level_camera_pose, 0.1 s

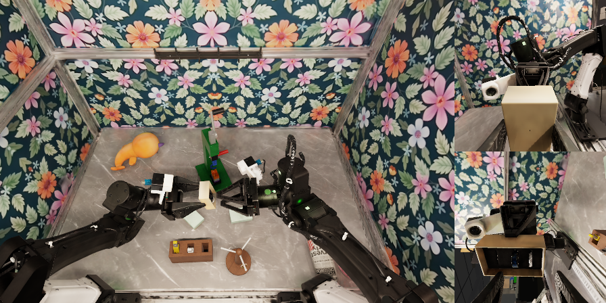R -14 581 321, -99 14 1, 14 98 12, 53. L -71 566 323, 98 -18 -2, 0 13 -99, 46. Camera 885, -1 77 64, 100 1 0
R496645330401514501514598512053 L482641331598482498500513401046

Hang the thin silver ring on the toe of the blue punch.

R495645331401515502515598511042 L482641331598482498500513401043
